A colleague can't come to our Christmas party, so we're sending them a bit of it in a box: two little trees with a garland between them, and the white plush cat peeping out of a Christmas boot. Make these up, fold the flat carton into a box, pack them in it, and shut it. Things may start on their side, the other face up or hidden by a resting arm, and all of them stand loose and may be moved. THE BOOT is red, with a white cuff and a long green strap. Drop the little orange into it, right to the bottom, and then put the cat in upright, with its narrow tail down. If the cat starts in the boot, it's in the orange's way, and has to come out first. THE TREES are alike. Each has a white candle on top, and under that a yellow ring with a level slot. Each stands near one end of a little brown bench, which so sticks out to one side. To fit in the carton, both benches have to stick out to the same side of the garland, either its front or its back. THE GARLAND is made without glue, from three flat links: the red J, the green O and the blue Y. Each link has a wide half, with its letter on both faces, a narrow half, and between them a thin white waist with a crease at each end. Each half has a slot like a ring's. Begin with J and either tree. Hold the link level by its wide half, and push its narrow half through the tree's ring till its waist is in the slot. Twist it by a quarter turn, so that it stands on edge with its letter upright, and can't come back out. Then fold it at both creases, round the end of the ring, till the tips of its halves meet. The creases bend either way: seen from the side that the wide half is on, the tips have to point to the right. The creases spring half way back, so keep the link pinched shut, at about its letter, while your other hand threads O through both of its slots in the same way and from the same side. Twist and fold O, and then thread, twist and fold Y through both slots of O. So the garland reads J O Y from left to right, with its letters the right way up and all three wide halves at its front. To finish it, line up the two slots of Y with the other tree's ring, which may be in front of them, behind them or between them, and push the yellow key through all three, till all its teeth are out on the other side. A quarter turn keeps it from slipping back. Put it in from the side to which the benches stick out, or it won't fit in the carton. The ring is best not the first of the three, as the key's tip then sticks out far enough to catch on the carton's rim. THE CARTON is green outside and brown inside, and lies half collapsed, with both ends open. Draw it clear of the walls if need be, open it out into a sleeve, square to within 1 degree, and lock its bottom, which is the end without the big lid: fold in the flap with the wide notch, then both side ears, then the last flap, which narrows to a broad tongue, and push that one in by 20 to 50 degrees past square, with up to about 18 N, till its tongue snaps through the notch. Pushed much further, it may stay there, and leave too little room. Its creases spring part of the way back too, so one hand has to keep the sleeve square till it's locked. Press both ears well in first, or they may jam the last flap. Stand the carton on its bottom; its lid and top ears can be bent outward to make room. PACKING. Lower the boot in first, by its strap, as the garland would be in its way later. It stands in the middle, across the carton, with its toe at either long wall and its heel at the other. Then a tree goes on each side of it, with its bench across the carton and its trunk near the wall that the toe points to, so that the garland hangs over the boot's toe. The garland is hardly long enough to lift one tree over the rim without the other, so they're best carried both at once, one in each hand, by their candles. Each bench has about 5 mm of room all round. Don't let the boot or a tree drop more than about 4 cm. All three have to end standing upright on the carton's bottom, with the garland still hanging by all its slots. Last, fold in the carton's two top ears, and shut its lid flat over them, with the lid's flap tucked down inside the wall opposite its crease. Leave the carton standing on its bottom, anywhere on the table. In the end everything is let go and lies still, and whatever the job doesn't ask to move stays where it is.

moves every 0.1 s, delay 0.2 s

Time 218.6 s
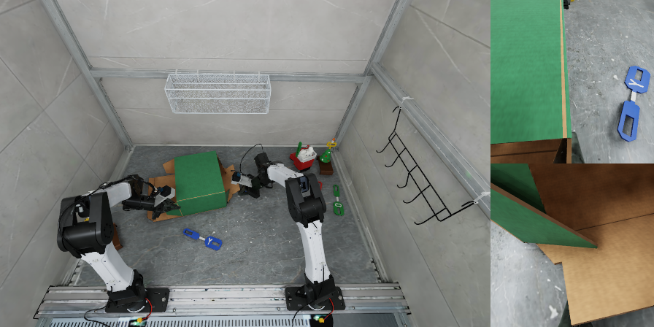C550 R504718380431572495497504600002 L441703353585551514517499401003

R498485514498508510500 L497510495497502503498
R494484513495511510507 L497510496497501503498
R492484513494513509506 L497510496496501503498
R491480514495514509500 L497510496496501503498
